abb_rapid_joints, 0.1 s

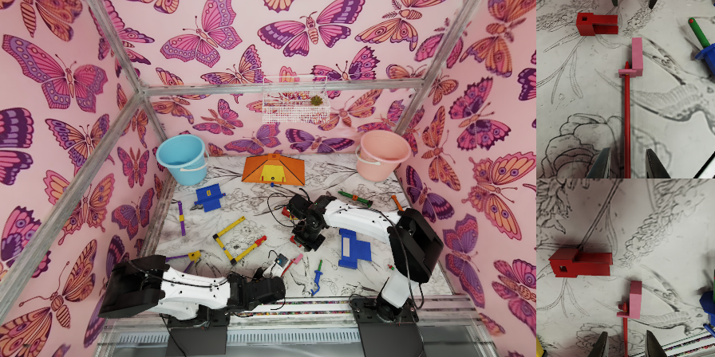R joints 47 101 69 -56 -9 88, 199 -53 75, -10 15 -98, -67 -74 -5, 25. L joints -85 72 21 -2 -28 -32, 105 40 52, 52 -48 -71, -67 -74 1, 25. Camera -118 65 872, 63 0 -78, -2 -100 -2
T_ROB_R: MoveAbsJ [46.6,100.7,68.9,-55.6,-9.4,88.3], vmax, fine, tool0;
T_ROB_R: g_MoveTo 24.8;
T_ROB_L: MoveAbsJ [-84.8,71.6,20.9,-1.7,-28.1,-31.8], vmax, fine, tool0;
T_ROB_L: g_MoveTo 24.7;

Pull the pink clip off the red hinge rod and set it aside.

T_ROB_R: MoveAbsJ [46.5,101.7,67.5,-55.6,-11.3,88.8], vmax, fine, tool0;
T_ROB_R: g_MoveTo 23.6;
T_ROB_L: MoveAbsJ [-85.3,72.2,19.3,1.4,-29.1,-30.8], vmax, fine, tool0;
T_ROB_L: g_MoveTo 23.5;
